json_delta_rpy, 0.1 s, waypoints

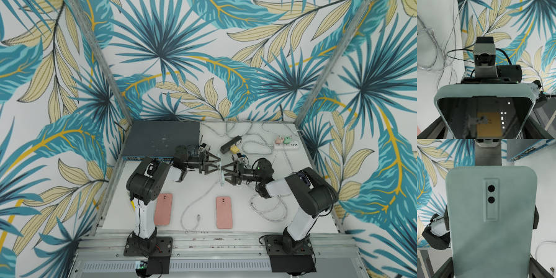R 279 -24 163, 12 99 -1, -3 0 -100, 74. L 324 2 162, -7 -100 -1, 2 -1 100, 74. Camera -106 59 897, 62 -2 -78, -1 -100 1

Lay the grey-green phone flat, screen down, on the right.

{"right": {"position": {"x": 1.0, "y": 3.7, "z": -0.3}, "rotation": {"roll": 0.4, "pitch": 0.6, "yaw": -0.6}, "grip": 0.64}, "left": {"position": {"x": 0.3, "y": -0.1, "z": -0.8}, "grip": 0.64}}
